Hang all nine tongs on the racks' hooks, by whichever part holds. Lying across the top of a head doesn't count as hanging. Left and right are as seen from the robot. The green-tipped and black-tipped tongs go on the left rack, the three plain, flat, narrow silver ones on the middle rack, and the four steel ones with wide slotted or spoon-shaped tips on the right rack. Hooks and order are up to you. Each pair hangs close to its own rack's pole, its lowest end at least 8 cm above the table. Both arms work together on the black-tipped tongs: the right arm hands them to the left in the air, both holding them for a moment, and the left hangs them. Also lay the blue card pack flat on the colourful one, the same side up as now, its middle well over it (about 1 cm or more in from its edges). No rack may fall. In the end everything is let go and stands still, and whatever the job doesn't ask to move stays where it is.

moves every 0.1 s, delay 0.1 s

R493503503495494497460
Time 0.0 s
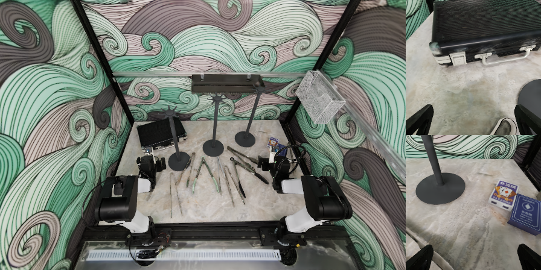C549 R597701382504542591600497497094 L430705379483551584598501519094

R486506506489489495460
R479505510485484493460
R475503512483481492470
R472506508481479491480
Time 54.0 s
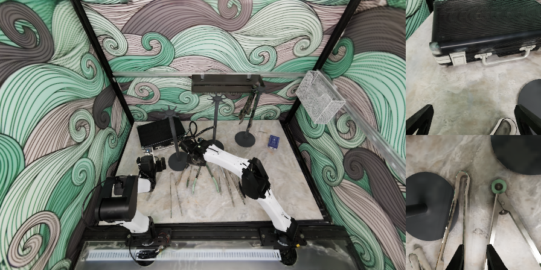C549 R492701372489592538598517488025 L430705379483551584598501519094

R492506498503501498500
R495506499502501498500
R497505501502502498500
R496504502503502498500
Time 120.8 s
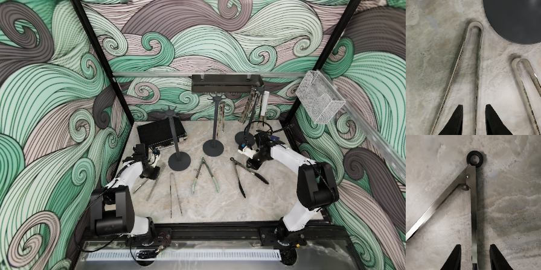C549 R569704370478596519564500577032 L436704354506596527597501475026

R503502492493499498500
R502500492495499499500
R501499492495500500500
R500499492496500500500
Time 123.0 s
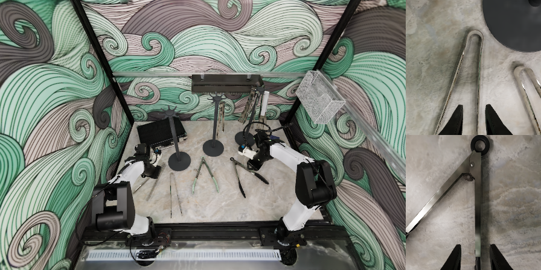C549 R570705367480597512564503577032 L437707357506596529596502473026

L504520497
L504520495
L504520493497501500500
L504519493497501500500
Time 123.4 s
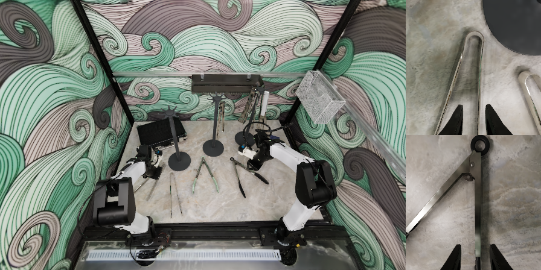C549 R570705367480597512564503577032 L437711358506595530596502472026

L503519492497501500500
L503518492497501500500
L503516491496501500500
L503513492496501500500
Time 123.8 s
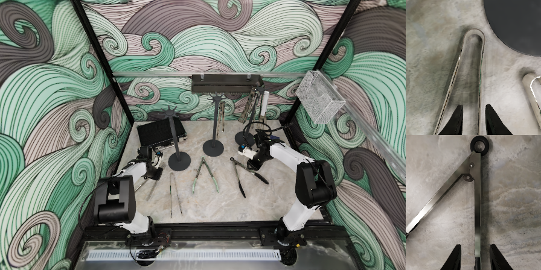C549 R570705368480597513564503577032 L437714359506595530596502472026

L503511492496501500500
L503510491497501500500
L503510491497501500500
L503510491497501500500
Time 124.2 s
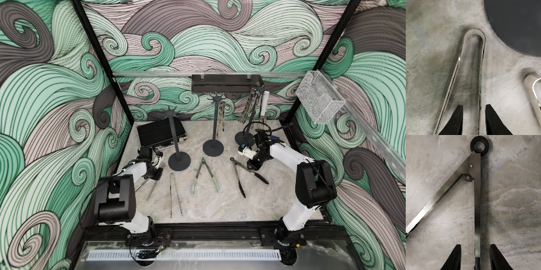C549 R570705368480597513564503577032 L437714359506595530596502472026

L503508492497501500500
L502506495
L501503497
L500502498
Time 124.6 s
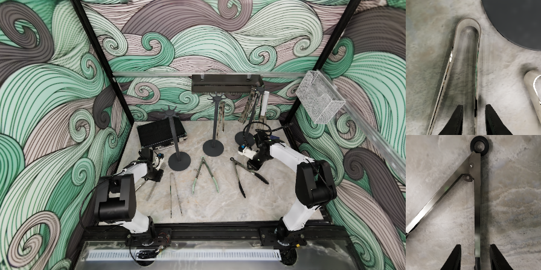C549 R570705368480597513564503577032 L438716357507596528596501471026

hold
hold
hold
L500500500499500500474
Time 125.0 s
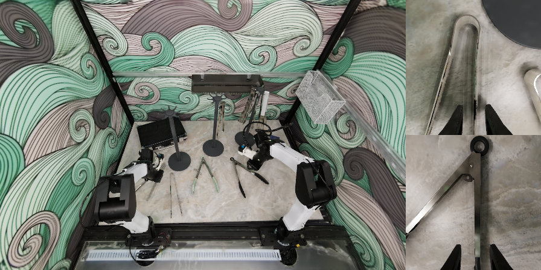C549 R570705368480597513564503577032 L438717356507596527596501471026

L500500500499500500474
L500500500500500500491
hold
hold
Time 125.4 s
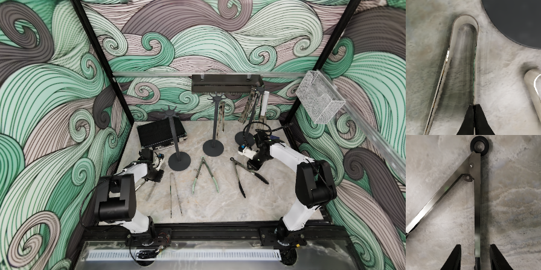C549 R570705368480597513564503577032 L438717356507596527596501471002

hold
L500484500
L500469499
L509451499507501496498
L518437501515503491498
L530433497520504486498
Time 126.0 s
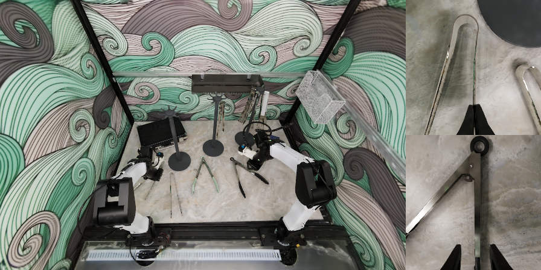C549 R570705368480597513564503577032 L439710356508595529596501471002

L538435494521505483498
L544440492520505481498
L547445491520504480498
L548449493519504480498
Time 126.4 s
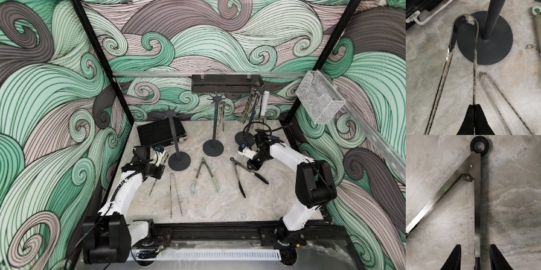C549 R570705368480597513564503577032 L449690355521584550594497465002

L549450498520504480498
L548446510522503480498
L548444519523502479498
L547441529525502479498
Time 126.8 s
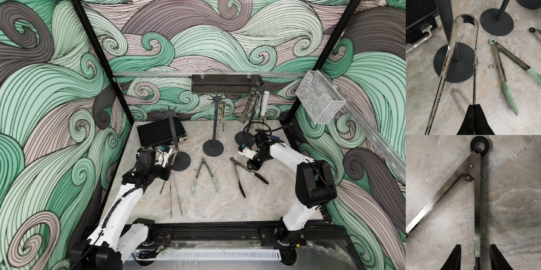C549 R570705368480597513564503577032 L464677353537570561590489458002

L547437534527501479498
L547433540528500479498
L546430543529500479498
L530440535525498483498
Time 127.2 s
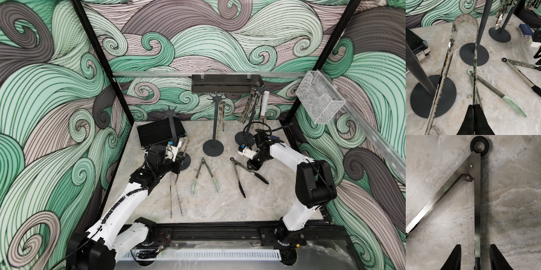C549 R570705368480597513564503577032 L480667360551552569585483450002

L529430536527498482498
L518435527524497485498
L527429531526499483498
L531424536528500481498
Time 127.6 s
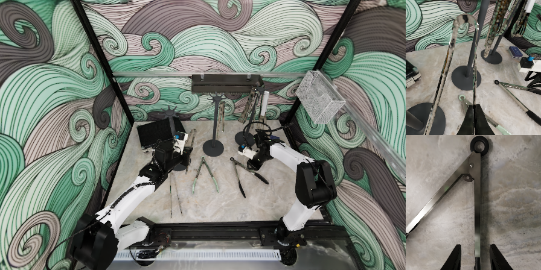C549 R570705368480597513564503577032 L489660369555537575583481448002

L525431530525500484498
L526424532528500482498
L524417534530500480498
L519425528526500482498
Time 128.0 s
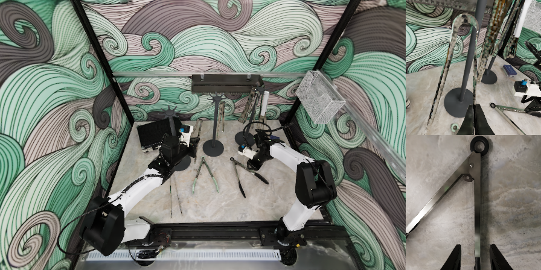C549 R570705368480597513564503577032 L498651379560520578580481444002

L517423528527500481498
L512431519522500485498
L511437516519500488498
L507447509515500491498
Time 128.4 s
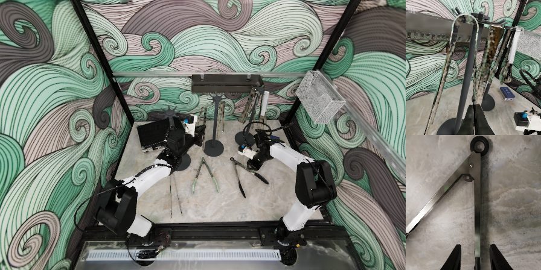C549 R570705368480597513564503577032 L505641389561502579578481440002

L504454505512499492498
L504460505510499493498
L504464505509499494498
L503465506508499494498
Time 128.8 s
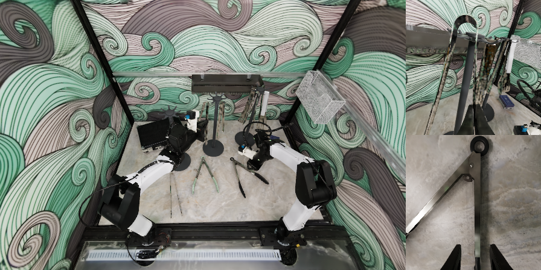C549 R570705368480597513564503577032 L507636391562497579577482439002

L503466506508499494498
L501468503507499495498
L500471501507499495498
L498473499507499495498
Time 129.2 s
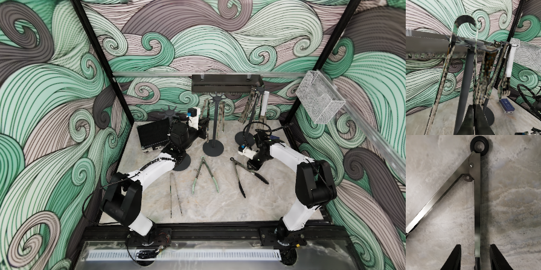C549 R570705368480597513564503577032 L509634393561495579577482439002

L498474500506499496498
L498474500506499496498
L498474499507499495498
L498477499506499496498
L498483499505500497498
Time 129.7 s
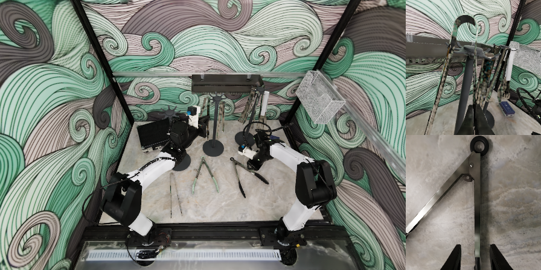C549 R570705368480597513564503577032 L509631393561493579577482439002

L499487498504500498498
L499490498503500498498
L499494498
L499497499
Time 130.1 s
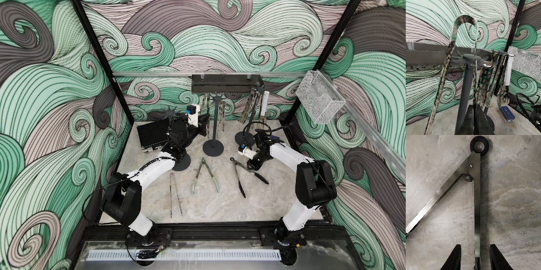C549 R570705368480597513564503577032 L509628394560489579577482439002

L499498499
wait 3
L503500496
L508501493
L510501497
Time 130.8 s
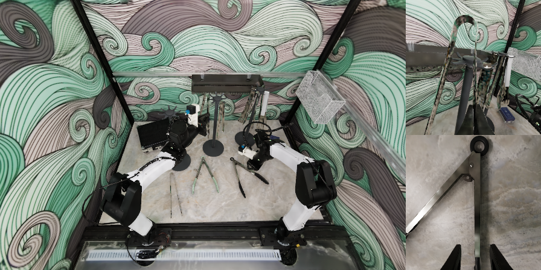C549 R570705368480597513564503577032 L509628393560488579577482439002

L510501503
L508501510
L509503514
L512509516
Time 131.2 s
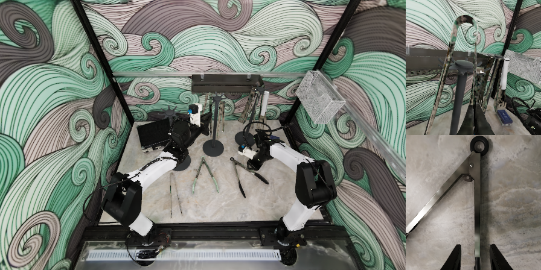C549 R570705368480597513564503577032 L512625393560486578576482438002

L513514516497500502498
L513516516497500502498
L512517515497500502498
L509527511497500502498
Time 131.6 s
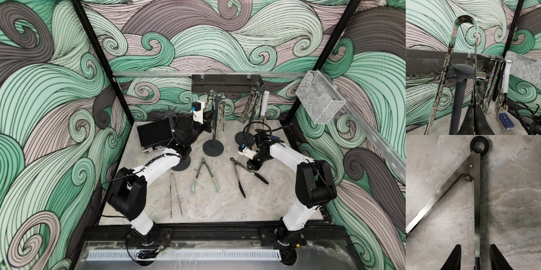C549 R570705368480597513564503577032 L515625397560486578576482438002

L506535507
L503542503
L501550501498500502498
L501547502497500502498
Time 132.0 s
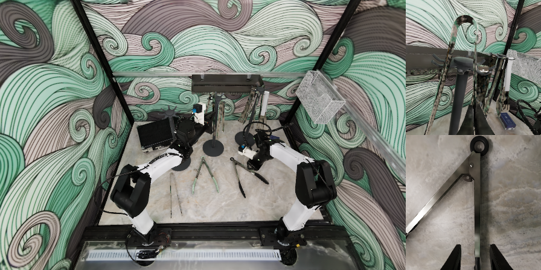C549 R570705368480597513564503577032 L515630398560485578576482438002

L502539502497500502498
L503526501498496501498
L505519500499492501498
L509519500498486501498
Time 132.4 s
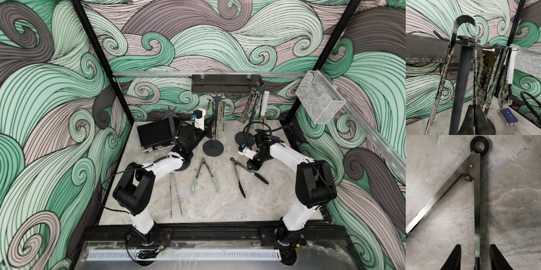C549 R570705368480597513564503577032 L516636397559485579577482439002

L510522502497480502498
L508524505496475503498
L507523508496472504498
L505517510497471504498
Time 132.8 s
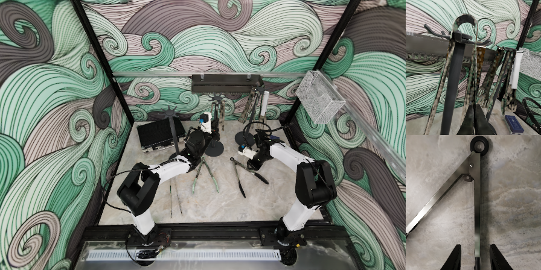C549 R570705368480597513564503577032 L521638395546485588585479452002

L504513511497470504498
L503514511497470504498
L502516511496470505498
L502520511496470505498
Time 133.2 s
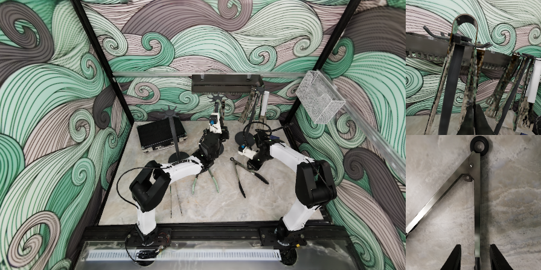C549 R570705368480597513564503577032 L525636396521484596594477476002

L503521511495470506498
L503521510495471506498
L504521510494471507498
L503521509494473507498
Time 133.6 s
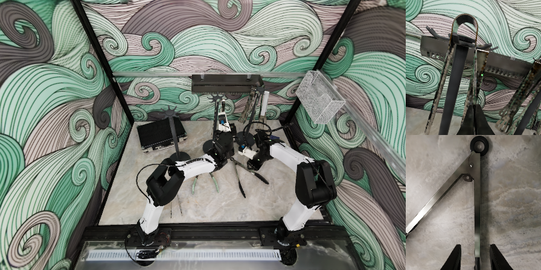C549 R570705368480597513564503577032 L527636399493485599597475503002

L503521509494476507498
L502523508494479508498
L503523508493481509498
L505522508493482509498
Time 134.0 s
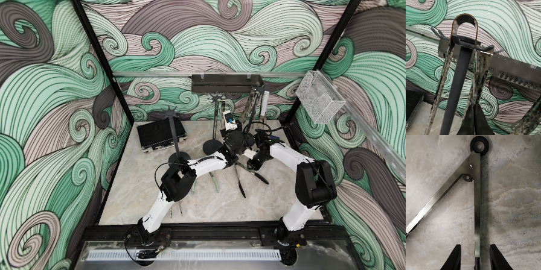C549 R570705368480597513564503577032 L528636401470485594593473525002

L506522508493483509498
L506522506493488510498
L506523504492493511498
L506521503492497511498
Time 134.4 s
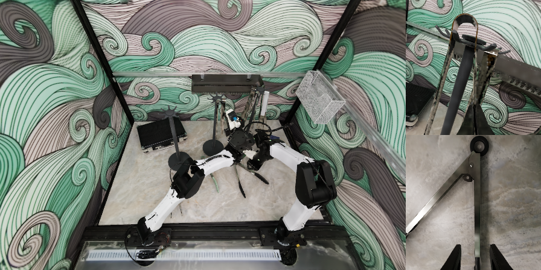C549 R570705368480597513564503577032 L528637402455487588587471540002

L507518503494499510498
L509518504494500510498
L510519505494501510498
L510518505495501509498
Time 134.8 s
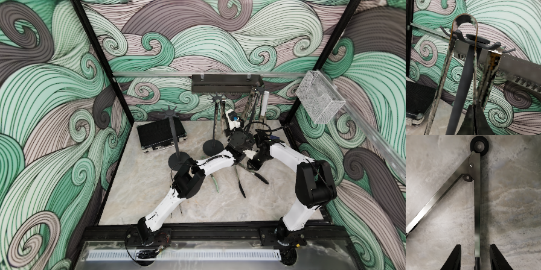C549 R570705368480597513564503577032 L528637402453488587586474543002

L508514504496501508498
L505509503498501505498
L504503502499501503498
L502501501
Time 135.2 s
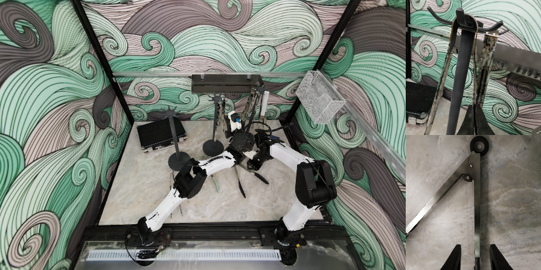C549 R570705368480597513564503577032 L529641403454489588588481544002

L502501501
hold
hold
hold
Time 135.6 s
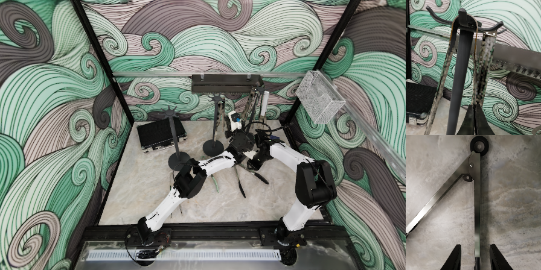C549 R570705368480597513564503577032 L530641403454489588588482544002

hold
hold
hold
hold
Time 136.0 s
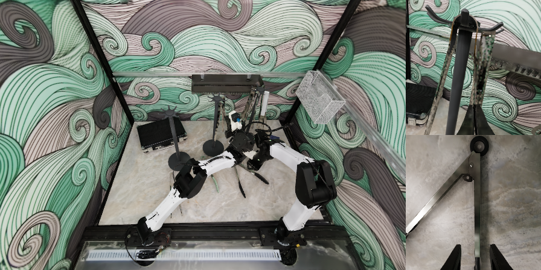C549 R570705368480597513564503577032 L530641403455488588588482543002

hold
hold
hold
L499500500500500500520
L499500500500500500520
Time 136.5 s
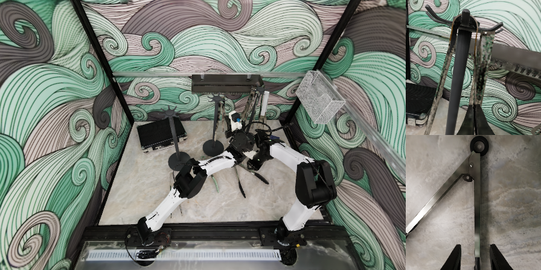C549 R570705368480597513564503577032 L530641403455488588588482543004

L499500500500500500515
hold
hold
hold
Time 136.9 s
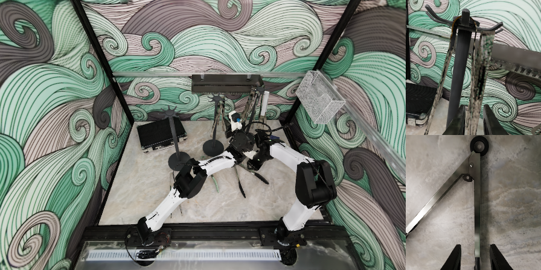C549 R570705368480597513564503577032 L530641403455488588588482543021

L502500494
L504500488
L508501478
L506502481
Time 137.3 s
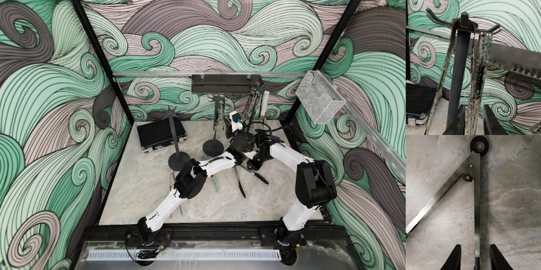C549 R570705368480597513564503577032 L531641401456488589589482542021

L501503488
L495505496499497499500
L493505499498497499500
L493506501498497499500
